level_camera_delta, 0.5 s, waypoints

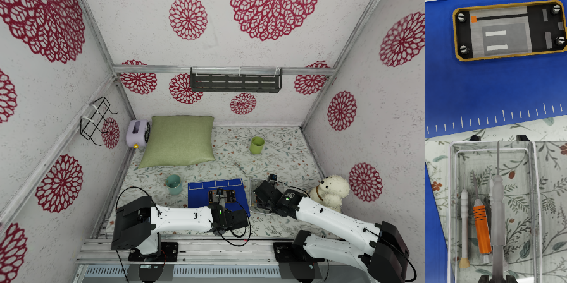R 254 776 327, 5 87 49, 98 5 -18, 13. L 38 790 266, 4 86 50, 100 -1 -6, 28. Camera 868, 1 75 66, 100 -2 0

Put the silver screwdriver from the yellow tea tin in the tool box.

R509532499500493500487 L500500500500500500501
